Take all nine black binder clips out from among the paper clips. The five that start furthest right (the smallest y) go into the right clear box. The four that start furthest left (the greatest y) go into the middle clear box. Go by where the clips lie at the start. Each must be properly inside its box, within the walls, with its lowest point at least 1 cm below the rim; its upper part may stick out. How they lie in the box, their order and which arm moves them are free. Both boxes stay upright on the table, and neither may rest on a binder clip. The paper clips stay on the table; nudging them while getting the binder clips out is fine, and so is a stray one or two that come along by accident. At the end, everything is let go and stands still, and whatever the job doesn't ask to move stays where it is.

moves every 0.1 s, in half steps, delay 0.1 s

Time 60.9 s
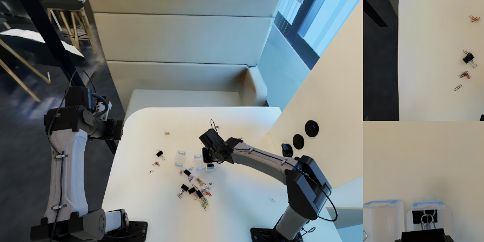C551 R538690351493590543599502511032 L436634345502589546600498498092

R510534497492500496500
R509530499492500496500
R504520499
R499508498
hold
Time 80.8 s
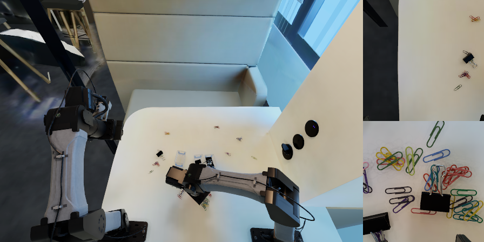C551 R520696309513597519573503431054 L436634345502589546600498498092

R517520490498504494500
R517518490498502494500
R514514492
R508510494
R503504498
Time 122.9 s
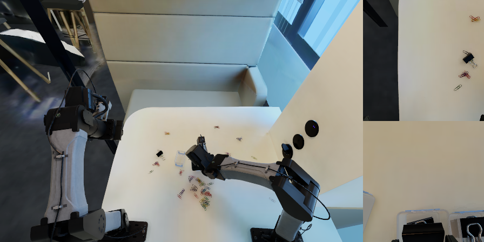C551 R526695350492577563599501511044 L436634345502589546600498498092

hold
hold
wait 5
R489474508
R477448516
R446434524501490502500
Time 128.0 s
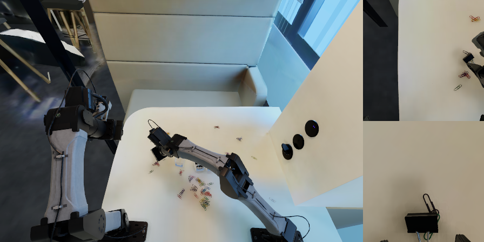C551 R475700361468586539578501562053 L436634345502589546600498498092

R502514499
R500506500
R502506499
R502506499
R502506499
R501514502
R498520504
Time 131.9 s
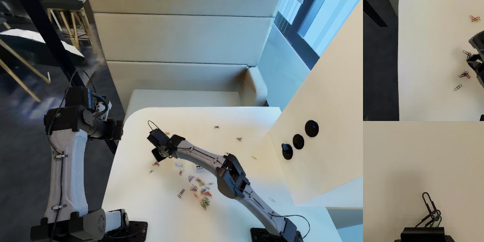C551 R479701360472588539581500558033 L436634345502589546600498498092

R591388487514530510500
R583418490512528506500
R590444488510528503500
R598456489508528501500
R596456490508528501500
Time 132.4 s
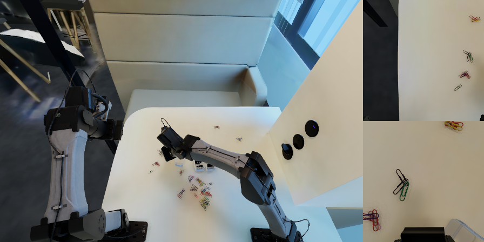C551 R492688355474585546588501547033 L436634345502589546600498498092

R597448492510528503500
R599446491512528503500
R595452489512528503500
R598462489512528503500
R601470487511528502500
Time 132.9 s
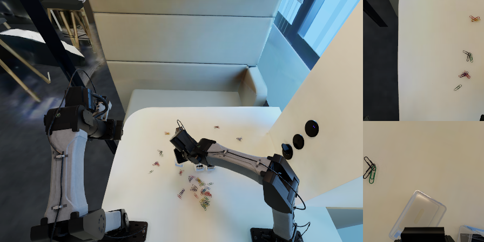C551 R507682351478582553593501536033 L436634345502589546600498498092

R601476487510528500500
R587486492511526502500
R574496494511526502500
R567506494509524499500
R561506496507522500500
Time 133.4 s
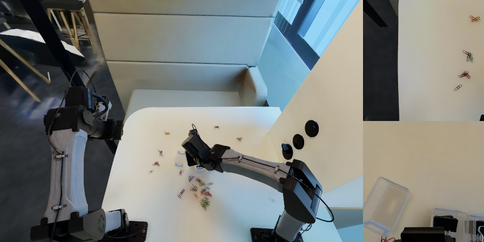C551 R519683348484580557597501526033 L436634345502589546600498498092

R553498499507518500500
R544494500508518501500
R537494500510518500500
R534500500510520500500
R533504498509520499500
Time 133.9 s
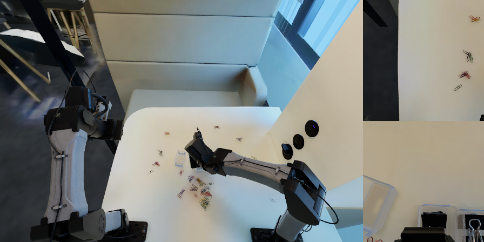C551 R522686348487579560598501519033 L436634345502589546600498498092

R530506498509520499500
R529506499506516498500
R527506496505512497500
R525506494504510495500
R524506493504508495500
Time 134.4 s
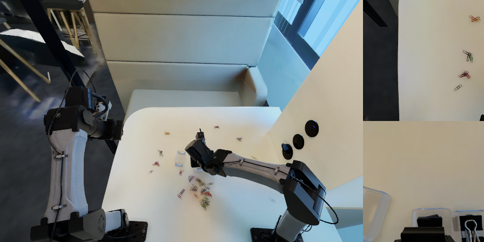C551 R524686349489578562599503513033 L436634345502589546600498498092

R523506494504508495500
R523506494504506495500
R518500494503504498500
R510494497
R504488499
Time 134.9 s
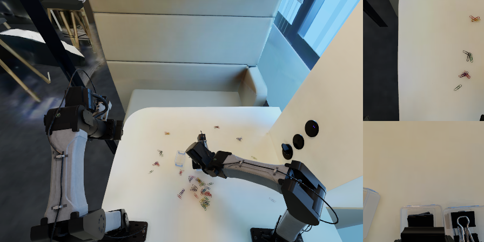C551 R527688348494578562599499511033 L436634345502589546600498498092

R498484501
R497490500
R499496498
hold
hold
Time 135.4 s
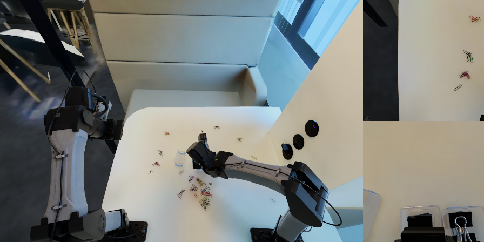C551 R527686348493577564599501510033 L436634345502589546600498498092

hold
R501516502
R500526503
R501528502
R502530503
R502534506497500495500
R502540506495500493500
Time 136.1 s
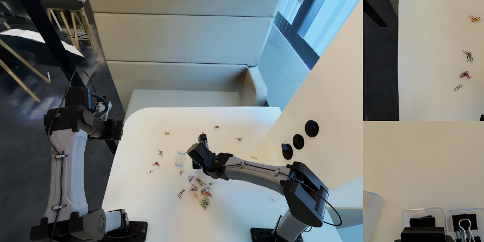C551 R526687349491575566599503510033 L436634345502589546600498498092

R503544508494500492500
R503544505494500492500
R503544508494500492500
R503544508494500492500
R505540507494498492500
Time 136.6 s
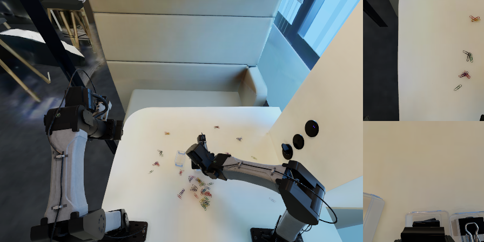C551 R525690350491575566599503510033 L436634345502589546600498498092

R505534504494498492500
R507530503495500493500
R507530503494500495500
R507530503494500495500
R507530503494500492500
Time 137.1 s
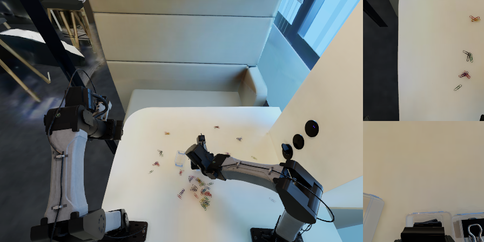C551 R524691350491575565599503511033 L436634345502589546600498498092

R507524503495500493500
R505514504
R502502503
hold
hold
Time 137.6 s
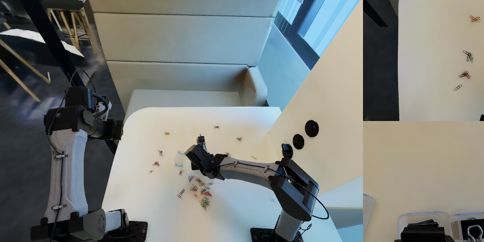C551 R526694350493576564599500510033 L436634345502589546600498498092

R498500501498498501514
R497500500498498501512
R497500500498500501506
hold
hold
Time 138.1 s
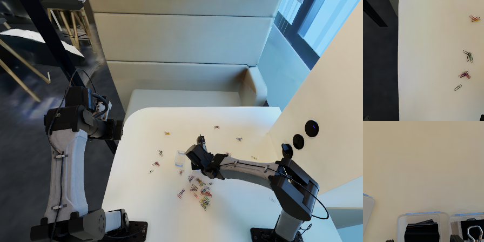C551 R526695350493577564599500511045 L436634345502589546600498498092

R497498500
R497496500
R498496501
R498496501
R497496502
R497496502
R497496502
R497496502
R497496502
R497496502
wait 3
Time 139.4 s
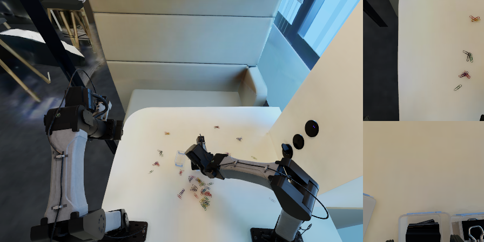C551 R525694351493577564599501511045 L436634345502589546600498498092

hold
R502470496494500499500
R503442493489498498500
R497416485488500504540
R495400479490500510540
R496410466492500513526
R492426461495500513508
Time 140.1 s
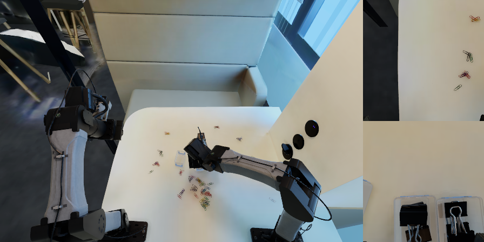C551 R528684346498585553599496511088 L436634345502589546600498498092

R494446460495500511500
R490458463496500508500
R491466474499500508500
R492468479501500509500
R495470479501498509500
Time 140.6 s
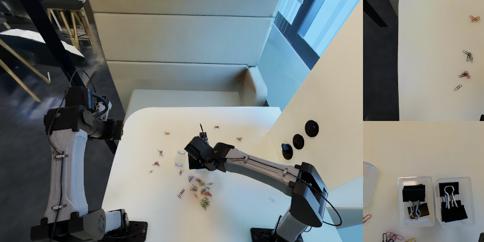C551 R528680341498587549600497509091 L436634345502589546600498498092

R495470476499498508500
R496470473499498508500
R496472473499498508500
R494472475499498508500
R495472479500498507500
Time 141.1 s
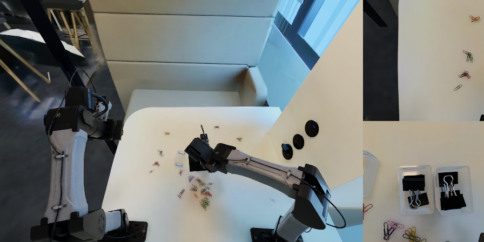C551 R528679337498589546600498509091 L436634345502589546600498498092

R494474487502498506500
R493474490503498508500
R494476495505498507500
R495478493505498507500
R495478493505498507500
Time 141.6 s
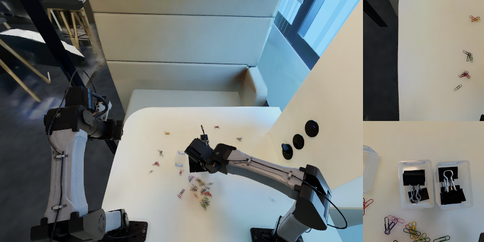C551 R528679336497589545600498509091 L436634345502589546600498498092

R497480495503498505500
R498490497
hold
hold
hold
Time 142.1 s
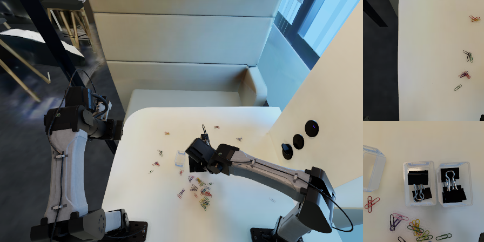C551 R528676335495588547599500510091 L436634345502589546600498498092

hold
hold
hold
hold
hold
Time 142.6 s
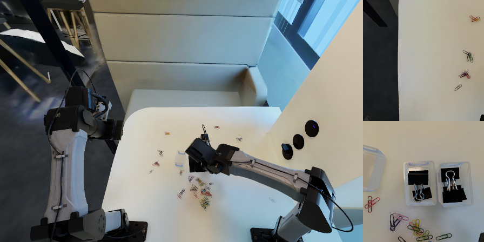C551 R527676335495588547599500510091 L436634345502589546600498498092

hold
hold
hold
hold
hold
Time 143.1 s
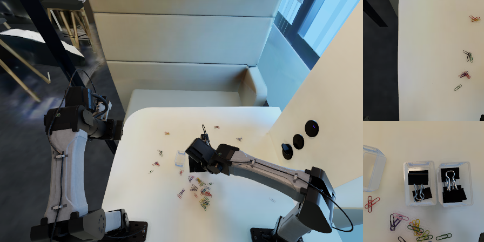C551 R527676335495588547599500510091 L436634345502589546600498498092

done
